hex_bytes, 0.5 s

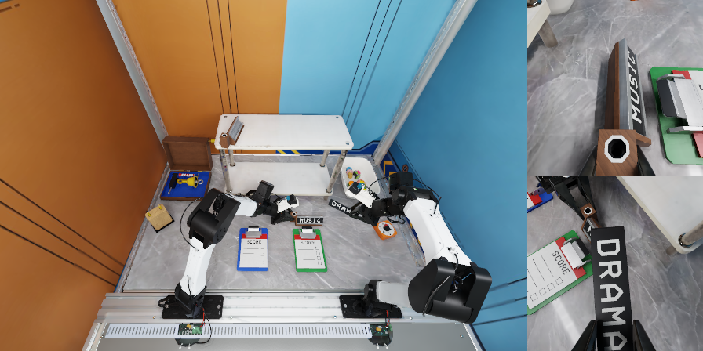R 339 689 420, -50 79 35, 57 -1 82, 30. L 133 832 484, 86 51 0, 1 0 -100, 27. Camera 863, 1 76 65, 100 -1 0

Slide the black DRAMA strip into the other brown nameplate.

800800800800800800FFF8077F77FB7FB8007FE74D
